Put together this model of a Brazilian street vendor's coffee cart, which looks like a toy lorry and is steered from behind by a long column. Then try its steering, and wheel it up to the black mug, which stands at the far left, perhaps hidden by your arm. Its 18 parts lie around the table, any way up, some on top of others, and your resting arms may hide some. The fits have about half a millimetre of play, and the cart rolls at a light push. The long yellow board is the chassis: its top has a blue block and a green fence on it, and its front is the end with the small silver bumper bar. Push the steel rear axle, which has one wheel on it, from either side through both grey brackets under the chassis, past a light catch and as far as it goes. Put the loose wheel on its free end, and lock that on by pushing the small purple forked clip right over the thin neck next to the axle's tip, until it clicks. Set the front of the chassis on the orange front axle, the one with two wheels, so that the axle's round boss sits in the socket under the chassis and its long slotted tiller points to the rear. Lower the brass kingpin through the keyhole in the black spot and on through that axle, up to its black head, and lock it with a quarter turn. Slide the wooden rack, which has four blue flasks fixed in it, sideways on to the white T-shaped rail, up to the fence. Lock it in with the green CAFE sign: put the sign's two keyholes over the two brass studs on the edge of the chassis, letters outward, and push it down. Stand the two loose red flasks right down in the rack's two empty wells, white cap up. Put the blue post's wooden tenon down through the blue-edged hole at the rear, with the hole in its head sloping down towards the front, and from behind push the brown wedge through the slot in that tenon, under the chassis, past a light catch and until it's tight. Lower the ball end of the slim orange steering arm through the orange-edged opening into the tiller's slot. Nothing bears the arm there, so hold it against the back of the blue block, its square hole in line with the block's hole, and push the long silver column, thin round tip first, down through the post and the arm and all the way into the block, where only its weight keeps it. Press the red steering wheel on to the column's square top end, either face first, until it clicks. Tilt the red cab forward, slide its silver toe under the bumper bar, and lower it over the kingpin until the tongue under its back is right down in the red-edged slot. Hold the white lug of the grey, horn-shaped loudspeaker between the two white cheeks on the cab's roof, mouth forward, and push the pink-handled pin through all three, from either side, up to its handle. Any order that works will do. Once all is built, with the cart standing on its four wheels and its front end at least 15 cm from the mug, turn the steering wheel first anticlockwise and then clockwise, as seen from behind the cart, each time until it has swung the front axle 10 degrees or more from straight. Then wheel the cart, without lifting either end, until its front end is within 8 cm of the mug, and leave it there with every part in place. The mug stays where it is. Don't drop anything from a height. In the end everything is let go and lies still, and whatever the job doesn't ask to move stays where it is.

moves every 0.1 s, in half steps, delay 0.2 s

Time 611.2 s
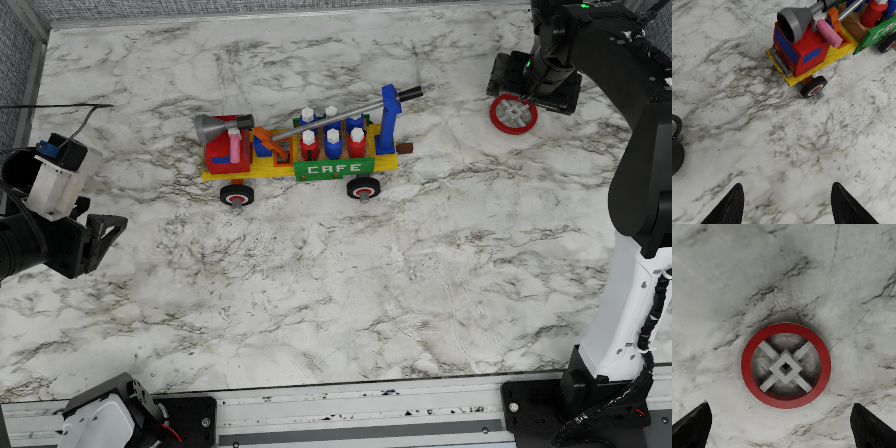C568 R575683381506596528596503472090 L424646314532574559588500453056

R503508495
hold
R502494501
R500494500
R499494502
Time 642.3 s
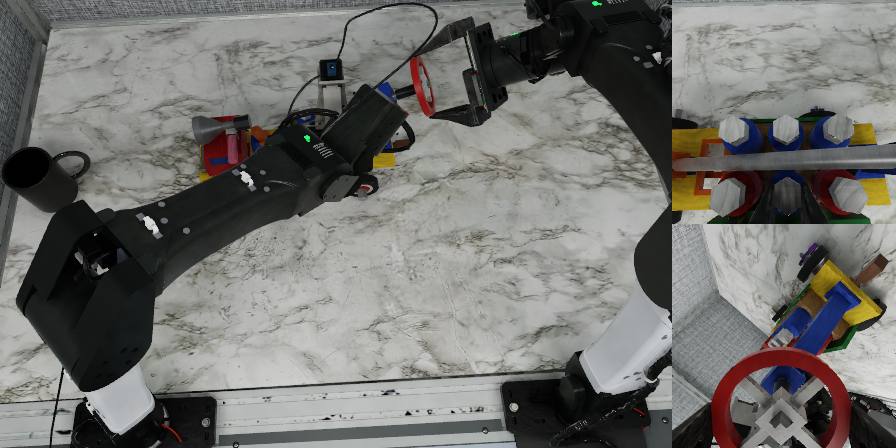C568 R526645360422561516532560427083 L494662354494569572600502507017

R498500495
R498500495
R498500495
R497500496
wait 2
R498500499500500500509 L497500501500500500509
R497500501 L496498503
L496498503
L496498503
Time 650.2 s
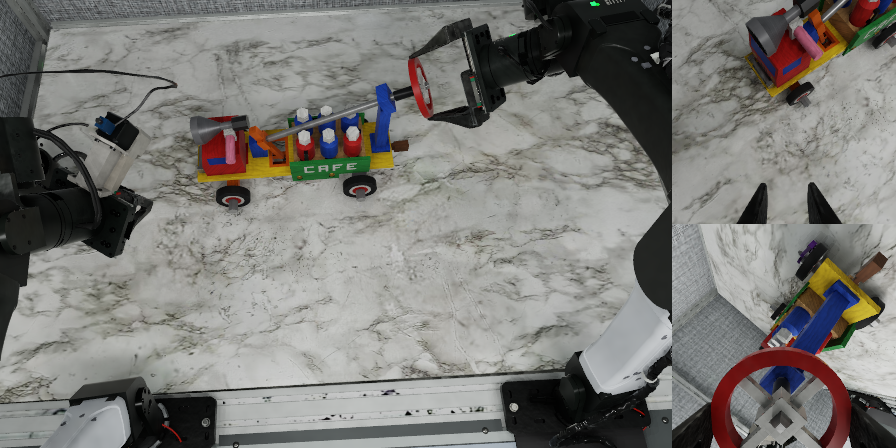C568 R525645359422561515532560427084 L436647321524582551589503454025

L531482569517468506495
L553484578520472505495
L540482567519476503495
L541480565522474500495
L551478563526474497495
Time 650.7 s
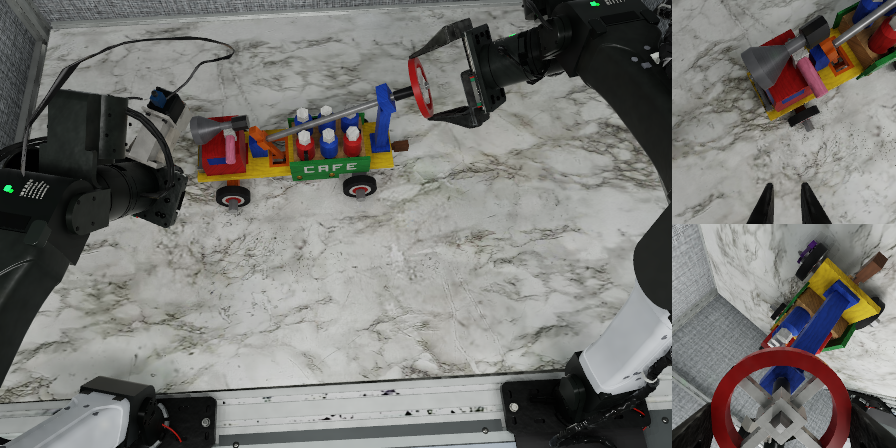C568 R525645359422561515532560427084 L446650330514583554593509463017

L570484566526478497495
L556484554522482495495
L553488551523478494495
L561488548527478491495
L579498548527480491495
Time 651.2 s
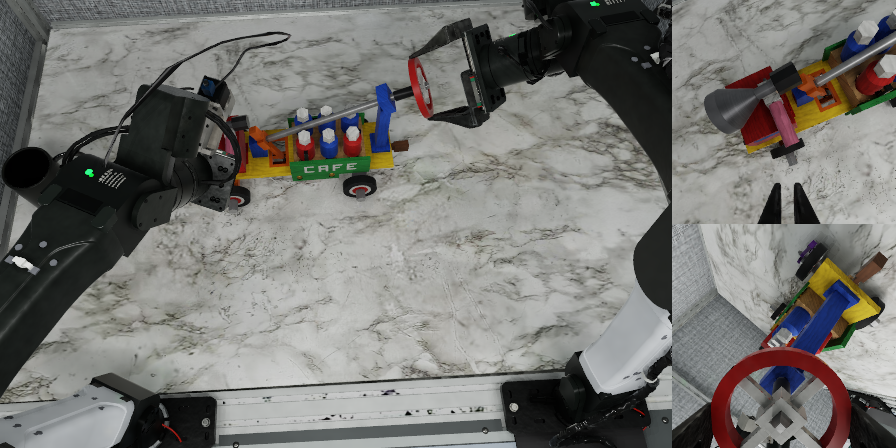C568 R525645359422561515532560427084 L455652336509579560595511472008

L563500540521484493500
L557508533521482490500
L563510527523480489500
L575520524523480489500
L564516520518486491509
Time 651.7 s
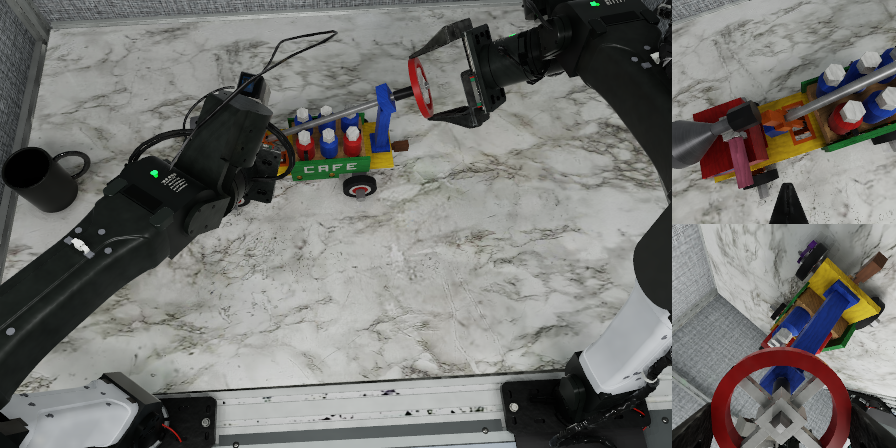C568 R525645359422561515532560427084 L469654341506572569598510481000

L557516520520484487500
L556514517522482487500
L563522513522482487500
L562522511520486487500
L544518515517486488500
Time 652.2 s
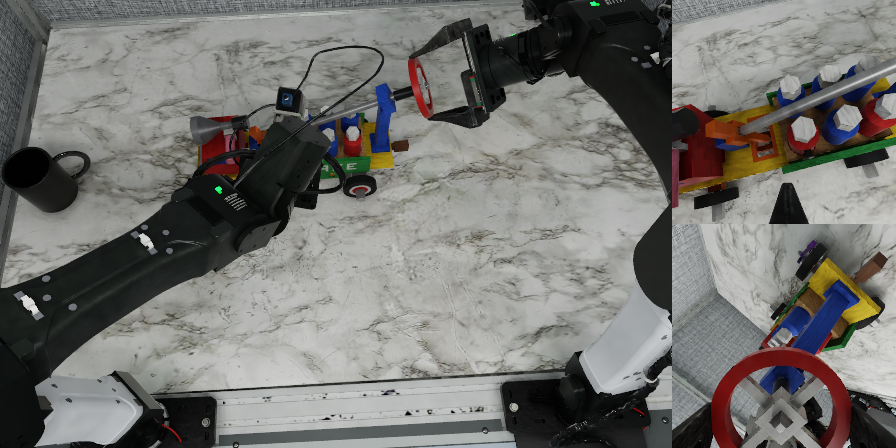C568 R525645359422561515532560427084 L483661341506566575599507486000

L533510519517486488500
L529510519515488492500
L527510513513492493500
L523510512510494494500
L520508510509494496500
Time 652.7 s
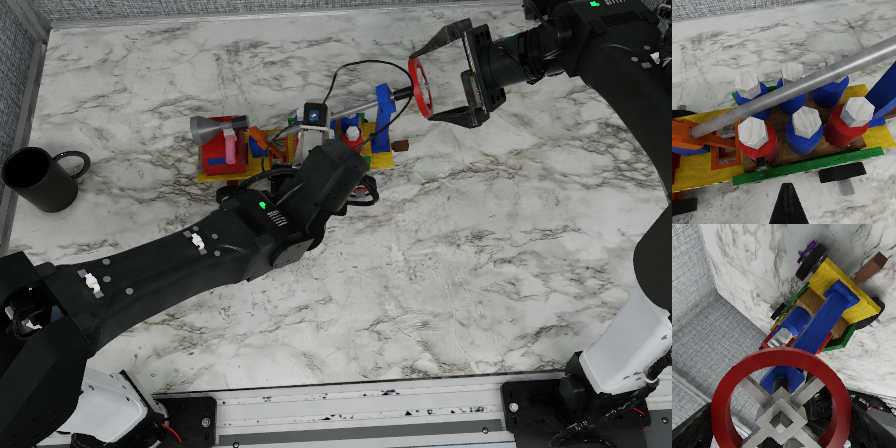C568 R525645359422561515532560427084 L489665343506561579600503491000

L520510510509494496500
L521512508508494497500
L519510507508494497500
L513506506507494499500
L511500505507496499500
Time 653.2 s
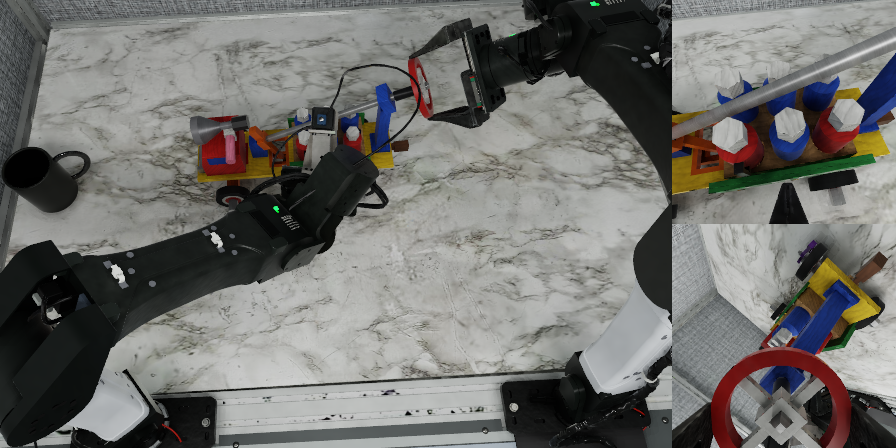C568 R525645359422561515532560427084 L492667343506560580600501492000

L508498506507496499500
L506500505507496499500
L507500504
L505502503
L504504500
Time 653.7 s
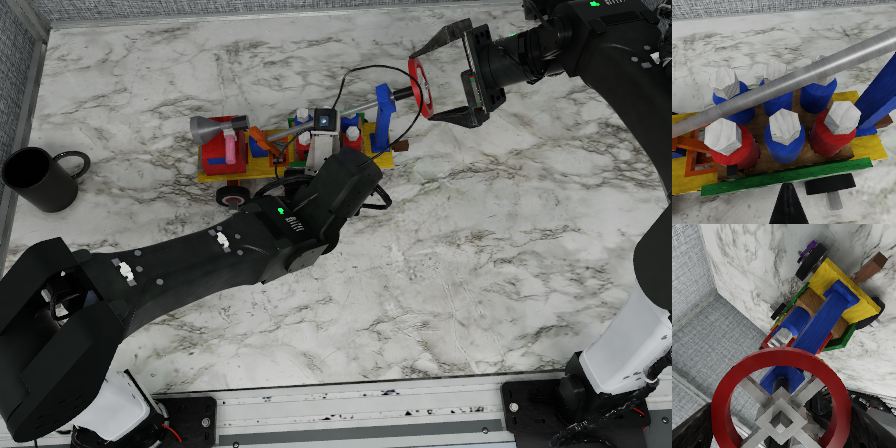C568 R525645359422561515532560427084 L493667344506558581600500493000

hold
hold
hold
hold
hold
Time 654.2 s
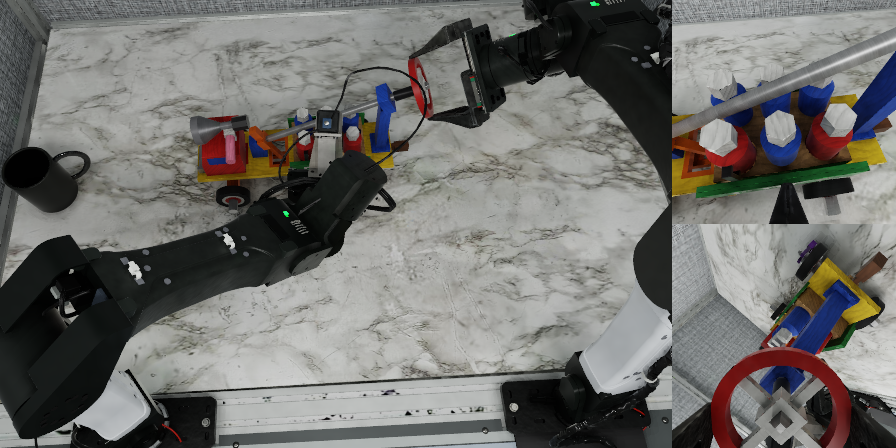C568 R525645359422561515532560427084 L493667344504556583600500495000

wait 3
L499500506
L499498511
L499496511
L502494514
L502490519
L502488523
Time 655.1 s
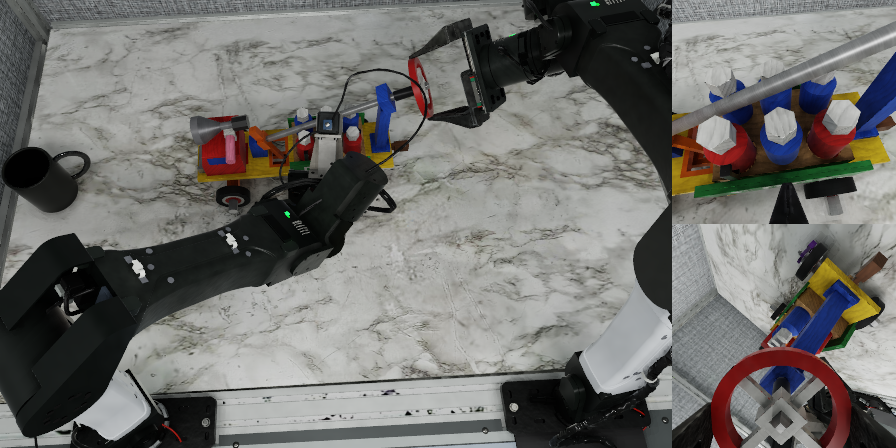C568 R525645359422561515532560427084 L493668344504557582600501495000

L504484524
L506480523
L507480521
L506482523
L505482525
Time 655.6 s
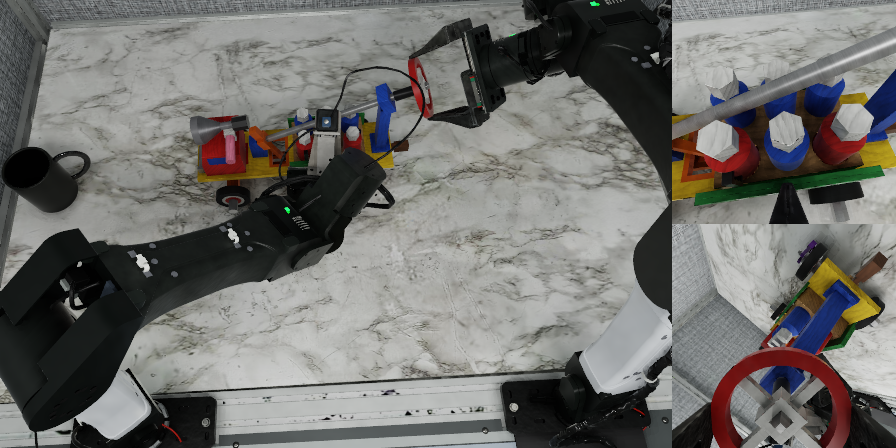C568 R525645359422561515532560427084 L492669346503557582600502495000

L506482523
L505482521
L506482519
L506482519
L506482519
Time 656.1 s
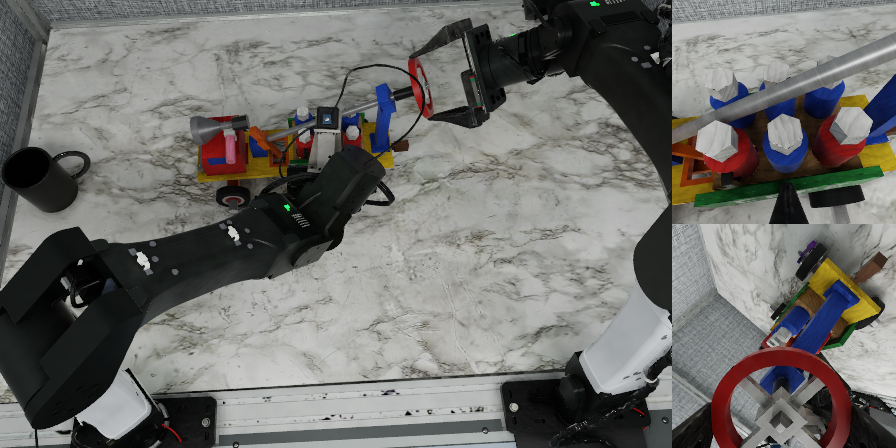C568 R525645359422561515532560427084 L492669346503558582600502495000

L506482519
L505484518
L500488513
L502496501
L502494501
L501494503
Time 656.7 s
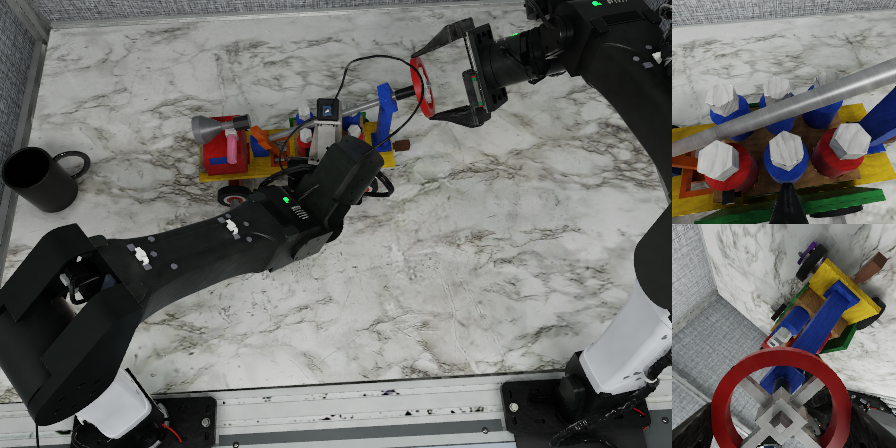C568 R525645360422561516532560427084 L493668349505557582600500494000

L502494501
L502494501
L502496501
L502496501
L502496501
L502496501
L502496501
L502496501
L501496503
L502496501
L501496503
L502496501
L502496501
L502496501
L504492482
L505490462
L506484447
L502478434
L477476435494500508500
L452480440486500515500
L411478458478504522500
